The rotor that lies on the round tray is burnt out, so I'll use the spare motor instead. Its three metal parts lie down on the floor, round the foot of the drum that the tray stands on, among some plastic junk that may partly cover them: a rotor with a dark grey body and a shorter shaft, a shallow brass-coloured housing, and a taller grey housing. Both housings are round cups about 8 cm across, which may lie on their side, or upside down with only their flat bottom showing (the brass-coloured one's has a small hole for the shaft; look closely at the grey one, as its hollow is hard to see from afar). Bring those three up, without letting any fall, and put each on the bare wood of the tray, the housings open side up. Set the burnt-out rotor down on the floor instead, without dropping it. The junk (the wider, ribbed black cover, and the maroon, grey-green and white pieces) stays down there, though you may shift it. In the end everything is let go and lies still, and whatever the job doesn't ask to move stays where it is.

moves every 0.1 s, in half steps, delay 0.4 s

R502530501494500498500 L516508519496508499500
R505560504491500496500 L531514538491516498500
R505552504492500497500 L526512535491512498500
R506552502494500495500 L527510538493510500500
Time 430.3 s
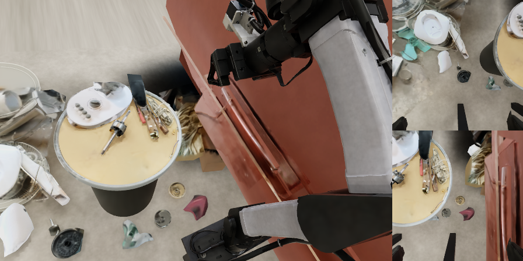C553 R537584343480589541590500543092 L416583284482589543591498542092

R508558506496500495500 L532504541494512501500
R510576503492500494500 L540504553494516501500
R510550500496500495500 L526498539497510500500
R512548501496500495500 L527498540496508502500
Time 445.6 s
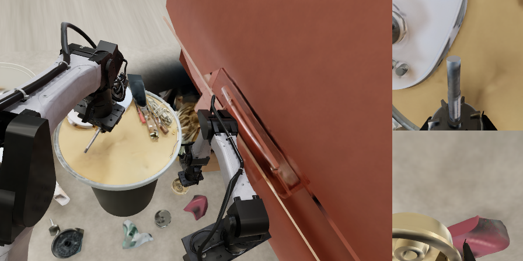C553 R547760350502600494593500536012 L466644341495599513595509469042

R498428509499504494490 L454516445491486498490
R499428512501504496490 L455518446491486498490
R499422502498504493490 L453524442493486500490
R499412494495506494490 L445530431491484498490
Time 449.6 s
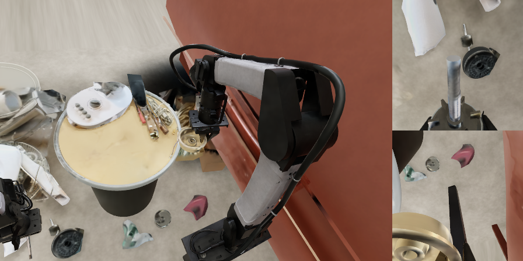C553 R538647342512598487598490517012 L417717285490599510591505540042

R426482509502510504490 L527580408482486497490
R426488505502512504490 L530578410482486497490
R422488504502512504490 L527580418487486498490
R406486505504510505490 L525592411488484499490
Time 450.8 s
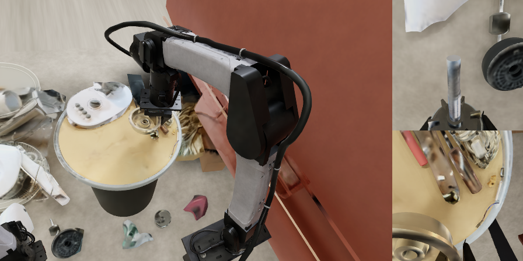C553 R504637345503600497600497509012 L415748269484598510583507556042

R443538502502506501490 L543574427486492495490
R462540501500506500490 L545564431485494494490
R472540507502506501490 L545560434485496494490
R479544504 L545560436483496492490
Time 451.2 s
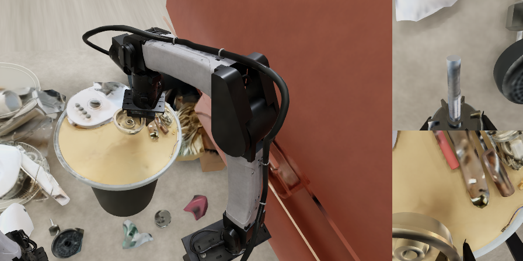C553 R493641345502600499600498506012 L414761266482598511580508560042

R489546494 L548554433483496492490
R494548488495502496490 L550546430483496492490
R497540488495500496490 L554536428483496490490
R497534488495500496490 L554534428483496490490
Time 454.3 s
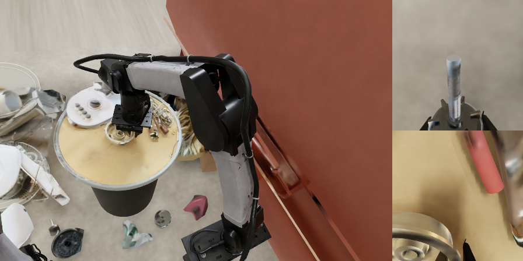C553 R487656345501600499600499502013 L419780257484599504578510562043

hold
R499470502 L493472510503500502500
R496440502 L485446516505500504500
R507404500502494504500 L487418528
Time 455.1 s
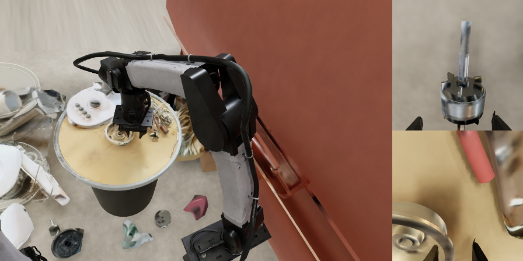C553 R488654343504600496600497503028 L422776254486599502578510562063

R566490485501466516500 L495454569
R566506479502462517500 L496460572503498500500
R566506475502464517500 L497462578
R565504476504462521500 L489464592505500504500
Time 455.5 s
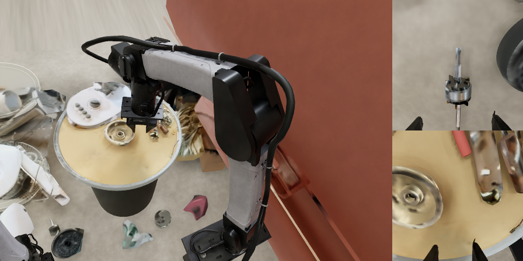C553 R494642340497600497599503512028 L419762263484599505580510560063

R564508478506462522500 L485468596505500504500
R566514475504462521500 L485472599506500505500
R562518474507462520500 L479476612511500506500
R560522473509460522500 L479478614512500507500
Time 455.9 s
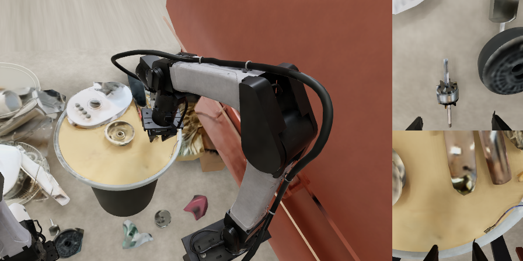C553 R505646336492600495596509527028 L420757270486599503581509558063

R560524470509460522500 L481480616511500506500
R558526469509460522505 L482490604510500507500
R556530469510460523505 L483500600511498506500
R552530471513460522500 L483506590511498506500
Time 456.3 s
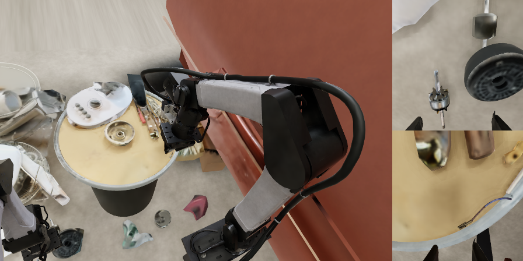C553 R517652331484598493590517541028 L420755280487599501582510557063

R549534472513460522508 L488530559506498505500
R544538471516458522508 L498552526
R540536473514462521500 L508566496
R536540469516460519507 L513550482494500498500
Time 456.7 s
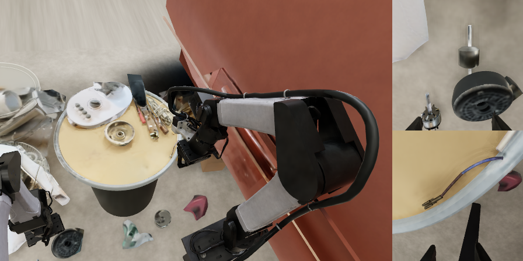C553 R528659325477597492581524554033 L418755293486599504582510557063

R536548469516460519507 L510526493
R530548467511462518500 L504510508
R524554465511460518508 L502506511
R517558470514456518508 L504506508
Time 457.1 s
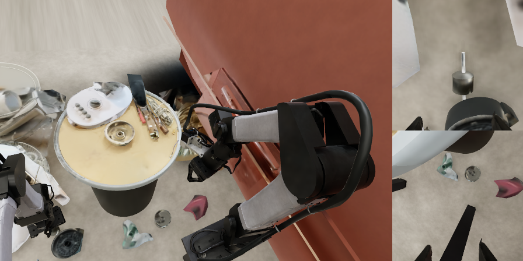C553 R536667320469595493569527567042 L415761298484599506581510557063

R512552471512460517500 L504506505
R502556474511458516507 L506508502
R496564482512454517507 L506506499
R495550484509462514500 L508506496
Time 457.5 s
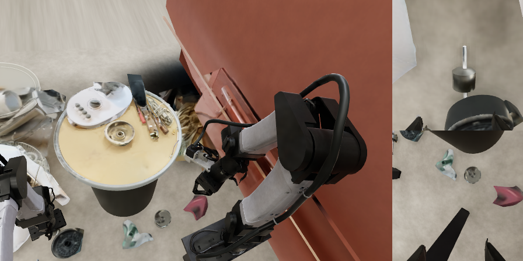C553 R542677315464593493556528578052 L416763297484599505581510557063

R489552492509462514508 L504502498
R483560510515460516508
R483552510512466514500
R475552514512464514507
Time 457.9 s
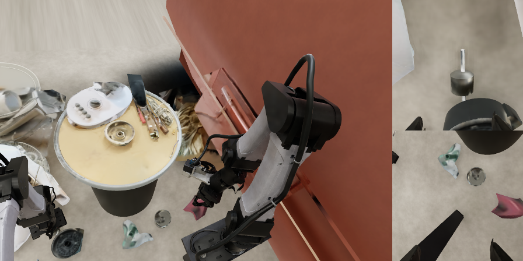C553 R543689310461591488537528589061 L416763298484599505581510557063

R467558520514462515507
R470554520512466514500
R468556516511466516508
R464562521512464517507
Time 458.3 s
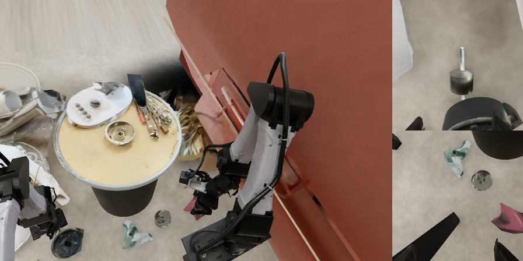C553 R541699309459590484520526594070 L416764298484599505581510557063

R464560521514466515500
R466560519514468515507
R466566519514468518507
R466568515512468517500
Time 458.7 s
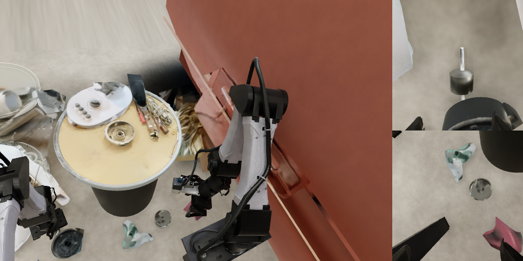C553 R537710310458588480501523597080 L416764298484599505581510557063

R469570514513470520500
R470572520514470521500
R474578515514472521500
R477552510511478516500
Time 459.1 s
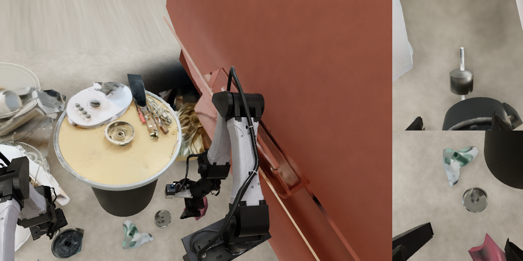C553 R533722313456587478484517597088 L416764298484599505581510557063

R478552509511480516500
R478560513511482516500
R480570510508484516500
R482554507508486513500
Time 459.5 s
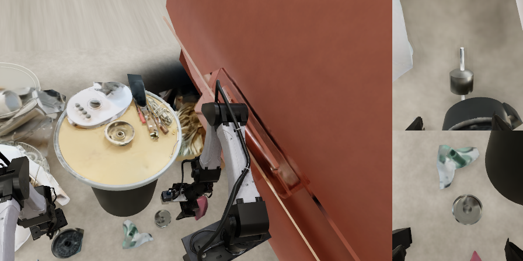C553 R530735314454585476470510595088 L416764298484599505581510557063

R484544505506490512500
R485536504504492511500
R488532503502496507500
R489526502502496507500
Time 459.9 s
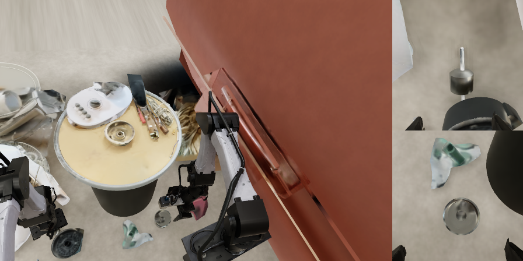C553 R528747316452584476462505593088 L416764298484599505581510557063

R489522502501498506500
R490518503501498506500
R490516503501498506500
R489516504501500506500
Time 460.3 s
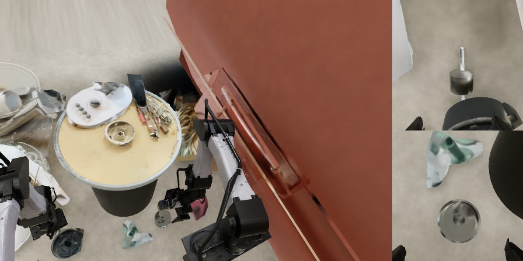C553 R527753315451584476460502591088 L416764298484599505581510557063

R490516503
R492512501
R490506503
R491500506
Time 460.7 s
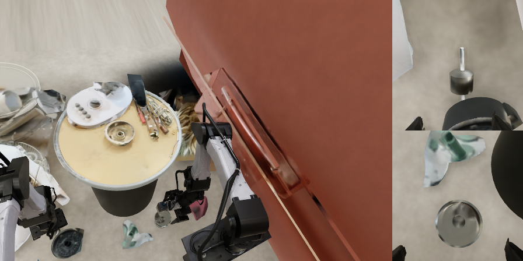C553 R526757315451584476459502591088 L416764298484599505581510557063

R491498506
R492498507
R492500507
R495500504
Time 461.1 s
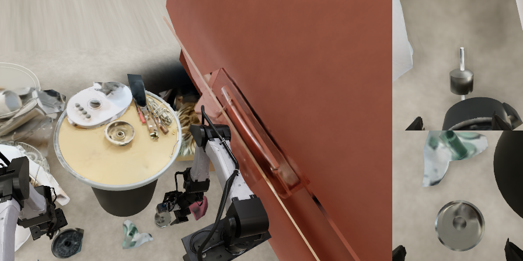C553 R526759315451584476458502591088 L416764298484599505581510557063

hold
hold
hold
hold
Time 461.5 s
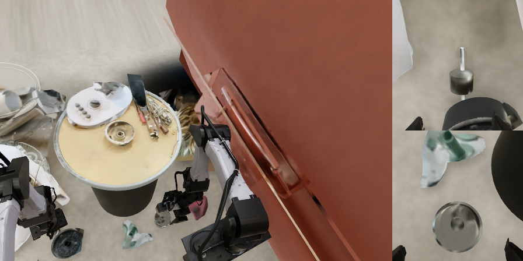C553 R525759315450583476458501591088 L416764298484599505581510557063

hold
R498528496 L496528502504498495500
R496554489499500502500 L494554505507496490500
R495564484 L496574499506498489500
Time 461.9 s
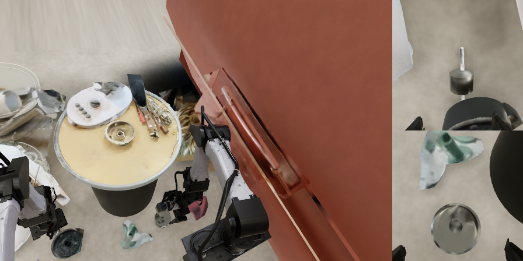C553 R525759316449583476459500591088 L416764298484599505581510557063

R492552487 L506578479498498489500
R492538491 L506570472497498490500
R492526497 L504550481500500493500
R494524498 L501538486500500493500
R495522496 L498532489
